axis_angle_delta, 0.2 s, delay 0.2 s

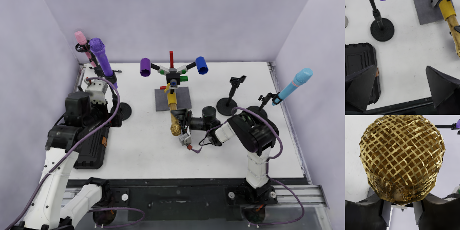R 343 13 104, 20 96 -17, 10 15 98, 34. L 253 251 274, 78 -20 -59, -17 -98 10, 89. Camera -157 12 948, 51 1 -86, -1 -100 -1

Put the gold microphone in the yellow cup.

right position: -0.2 -0.3 0.2; rotation: -0.15 0.24 -0.96 0.9; gripper: 0.0
left position: 0.0 0.0 0.0; rotation: 0.65 0.40 0.64 0.1; gripper: 9.0
